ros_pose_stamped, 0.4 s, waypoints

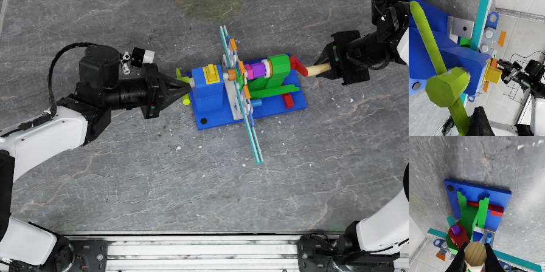R 384 -257 140, 20 39 -90, -93 -22 -30, 20. L 335 38 144, 27 -90 -33, 30 -25 92, 0. Camera 3 6 815, 32 -1 -95, -1 -100 1
right_pose: {position: {x: 0.3838, y: -0.2568, z: 0.1395}, orientation: {x: -0.779, y: 0.585, z: 0.039, w: 0.221}}
right_gripper: {position: 0.0204}
left_pose: {position: {x: 0.3354, y: 0.0384, z: 0.1445}, orientation: {x: 0.791, y: 0.205, z: 0.023, w: 0.576}}
left_gripper: {position: 0.0000}

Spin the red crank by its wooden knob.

right_pose: {position: {x: 0.4440, y: -0.2446, z: 0.1581}, orientation: {x: -0.774, y: 0.585, z: 0.031, w: 0.239}}
right_gripper: {position: 0.0161}
left_pose: {position: {x: 0.3260, y: 0.0370, z: 0.1393}, orientation: {x: 0.792, y: 0.206, z: 0.017, w: 0.575}}
